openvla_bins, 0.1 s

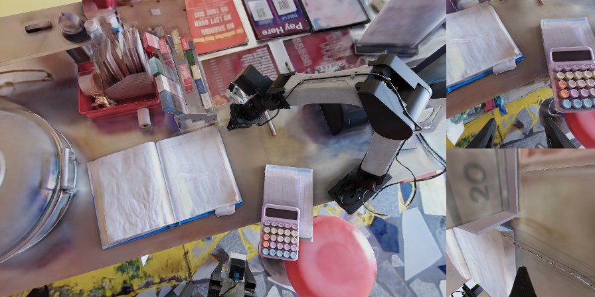R 23 -70 790, -56 41 72, 77 -4 63, 0. L 27 284 597, 12 -51 85, 99 16 -4, 54. Camera 910, -1 -30 -95

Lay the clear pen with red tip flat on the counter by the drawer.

128 128 128 128 128 128 0 147 139 131 133 129 129 148
